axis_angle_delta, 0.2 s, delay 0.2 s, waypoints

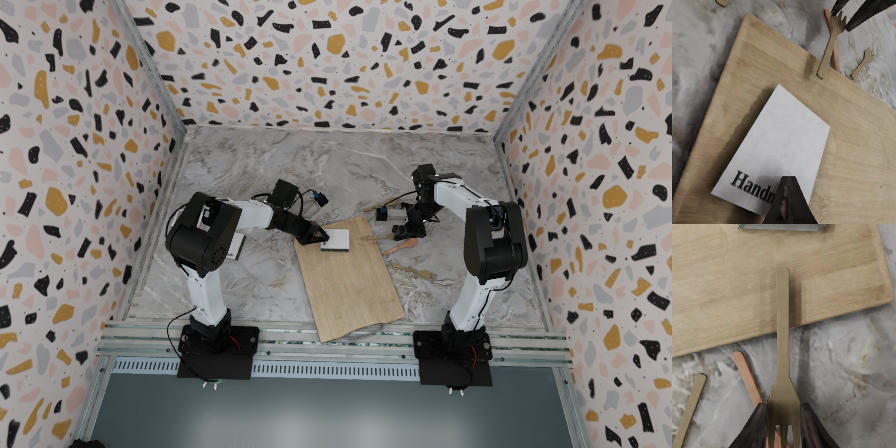R 307 -173 45, -7 40 -91, 100 7 -5, 24. L 293 38 40, -2 -79 -61, -74 -40 54, 0. Camera -190 14 960, 50 -1 -87, 2 -100 2

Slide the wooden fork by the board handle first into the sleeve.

right position: 0.8 1.8 -0.7; rotation: 0.33 -0.43 -0.84 2.7; gripper: 0.9
left rotation: 0.74 -0.64 -0.21 0.9; gripper: 0.0
